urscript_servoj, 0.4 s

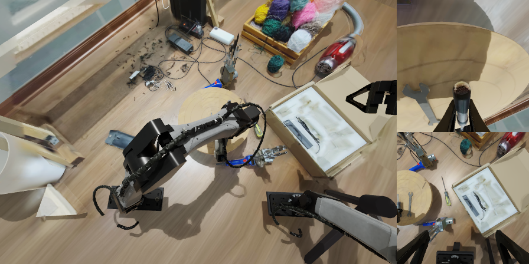R joints -13 76 98 -83 -7 -12, 278 -351 438, 49 1 -87, 2 -100 0, 93. L joints -55 126 96 -64 -17 119, 271 9 153, 20 23 -95, -12 97 21, 19. Camera 77 57 762, 31 3 -95, 3 -100 -2
servoj([-0.2197, 1.3340, 1.7188, -1.4501, -0.1175, -0.2081]) # right
rq_move(0) # right
servoj([-0.9621, 2.2057, 1.6837, -1.1220, -0.3004, 2.0717]) # left
rq_move(202) # left

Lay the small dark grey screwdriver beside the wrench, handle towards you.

rq_move(110) # right
servoj([-0.9621, 2.2052, 1.6837, -1.1251, -0.3004, 2.0717]) # left
rq_move(157) # left
